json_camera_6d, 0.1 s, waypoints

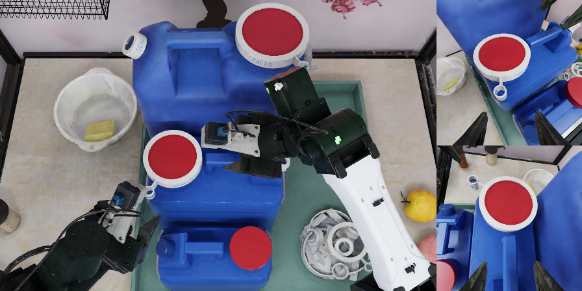R 22 12 790, -65 16 74, 2 -97 24, 53. L -132 114 779, 43 -43 79, 86 48 -20, 56. Camera 1076, 0 -41 -91
{"right": {"position": [0.022, 0.012, 0.790], "rotation": [-0.760, -0.171, -0.627, 0.024, -0.972, 0.235], "gripper": 0.053}, "left": {"position": [-0.132, 0.114, 0.779], "rotation": [0.292, -0.765, -0.574, 0.855, 0.477, -0.201], "gripper": 0.056}}

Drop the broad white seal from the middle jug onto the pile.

{"right": {"position": [0.014, 0.011, 0.813], "rotation": [-0.776, -0.162, -0.610, 0.011, -0.970, 0.244], "gripper": 0.052}, "left": {"position": [-0.144, 0.109, 0.782], "rotation": [0.282, -0.750, -0.598, 0.851, 0.484, -0.206], "gripper": 0.056}}
